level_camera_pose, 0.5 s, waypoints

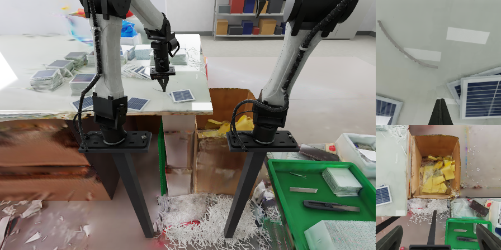R 273 101 686, 0 88 47, 100 -1 2, 92. L -105 392 716, 0 100 -1, 99 0 13, 0. Camera 1205, 0 64 77, 100 0 0
R568525422500588547600499502092 L474598429500600499599500513000

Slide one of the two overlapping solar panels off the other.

R568525421500588548600499501093 L478600430501600499598499518000
